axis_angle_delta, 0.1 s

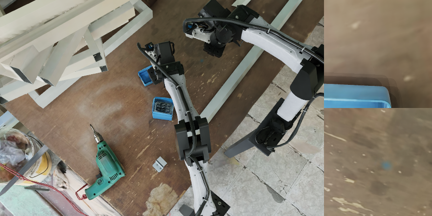R 372 -239 166, 24 0 -97, 32 -94 8, 9. L 494 -96 22, 41 -13 -90, -32 -95 -1, 25. Camera 182 244 1135, 17 -21 -96, -76 -65 0

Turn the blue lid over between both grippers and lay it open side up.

right position: 0.0 0.0 0.0; rotation: -0.01 -0.01 1.00 0.1; gripper: 0.8
left position: 0.2 -0.2 3.1; rotation: -0.62 -0.78 0.02 2.8; gripper: 2.6
